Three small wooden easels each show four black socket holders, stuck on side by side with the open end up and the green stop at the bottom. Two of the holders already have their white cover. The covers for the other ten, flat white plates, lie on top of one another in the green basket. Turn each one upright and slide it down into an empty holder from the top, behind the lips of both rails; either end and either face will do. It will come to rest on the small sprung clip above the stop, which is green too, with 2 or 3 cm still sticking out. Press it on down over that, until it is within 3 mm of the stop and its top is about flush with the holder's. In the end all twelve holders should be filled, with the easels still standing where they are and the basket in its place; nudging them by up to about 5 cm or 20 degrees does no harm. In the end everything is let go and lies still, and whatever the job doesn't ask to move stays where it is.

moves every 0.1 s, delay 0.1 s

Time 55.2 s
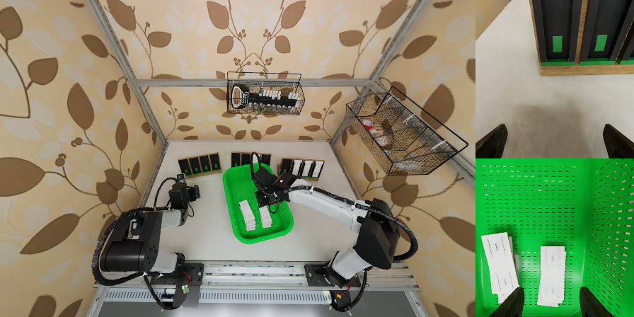C550 R530676332493596527597501523055 L430689356481556581598501522095

R498535509499499499500
R499533509
R500530506
R500528504
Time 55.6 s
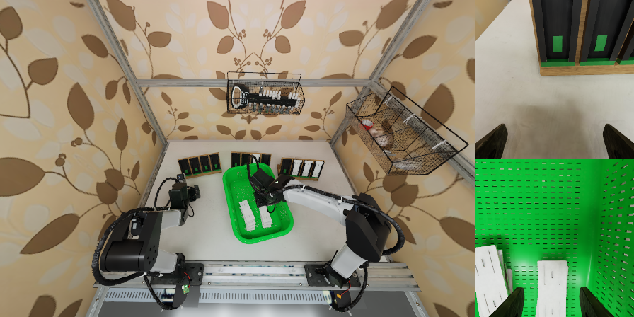C550 R529683335493596528597501523055 L430689356481556581598501522095

R501526501
R503526500498500498500
R504527499497500497500
R504525499497500497500
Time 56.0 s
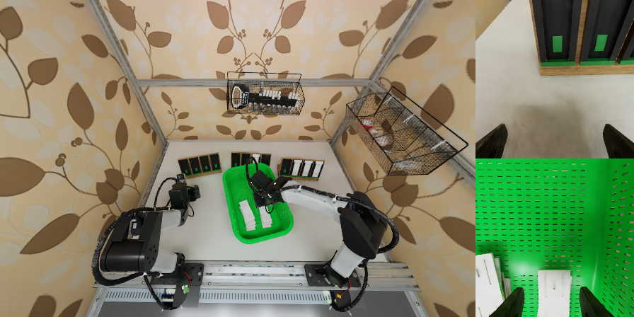C550 R528686336492596528597502523055 L430689356481556581598501522095

R504525498497500497500
R505525497497500497500
R505524497497500497500
R505522497497500497500
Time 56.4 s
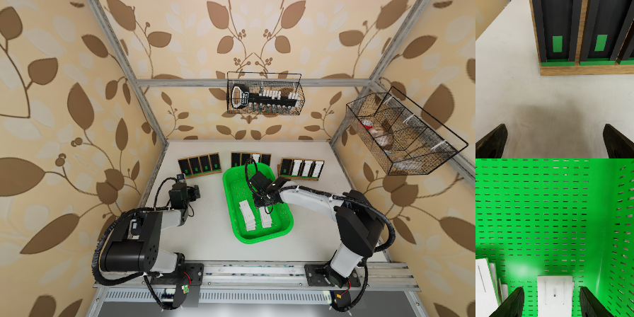C550 R528688337492596528597502523055 L430689356481556581598501522095

R506519497497500497500
R506518497497500497500
R506517496497500497500
R506518496497500497500
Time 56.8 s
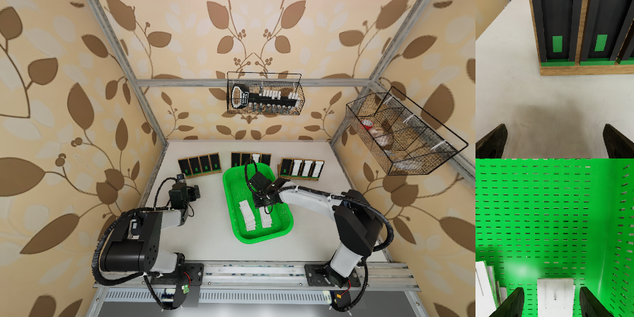C550 R528690337492596528597502523055 L430689356481556581598501522095

R506515496497500497500
R503509498
R501502500
hold
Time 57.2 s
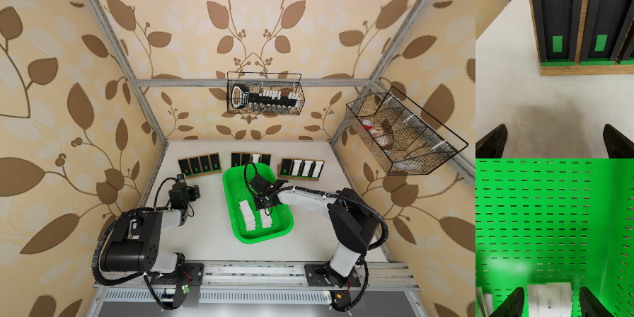C550 R529694336494596526597500523055 L430689356481556581598501522095

hold
hold
R500499500500500500479
R500500500500500500479
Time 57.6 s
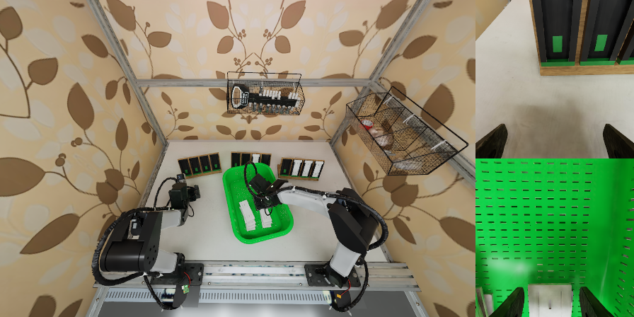C550 R529694336494596526597500523050 L430689356481556581598501522095

R500500500500500500488
hold
hold
hold
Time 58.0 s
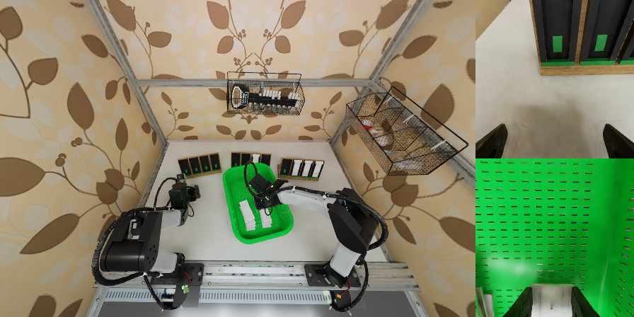C550 R529694336494596526597500523038 L430689356481556581598501522095

R500485500500500500506
R501470500
R505449504503501501500
R508431509507502502500
R516418513512504502500
R523415516516506501500
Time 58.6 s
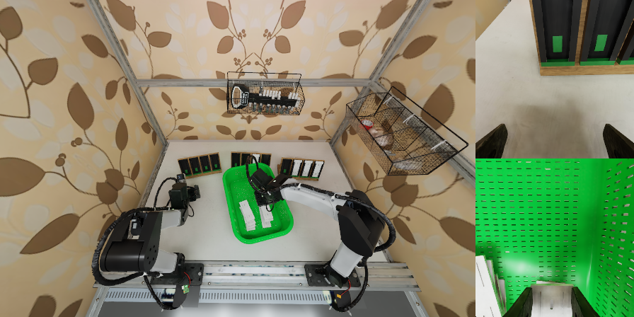C550 R530682338493596528598500522038 L430689356481556581598501522095

R533425520519508499500
R540435524522510498500
R542449527524511498500
R541458529526511498500
